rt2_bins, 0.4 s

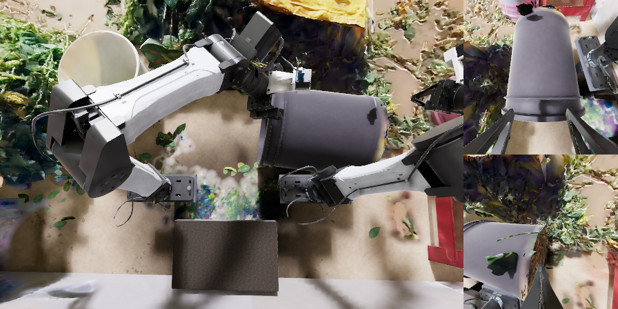R 230 -460 310, 37 26 -89, -5 -95 -30, 0. L 220 -111 321, -10 -62 -78, -99 13 2, 79. Camera 1 -15 864, 15 5 -99, 1 -100 -5

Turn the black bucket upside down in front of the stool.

0 94 134 106 139 128 116 255 126 129 118 129 128 128 42
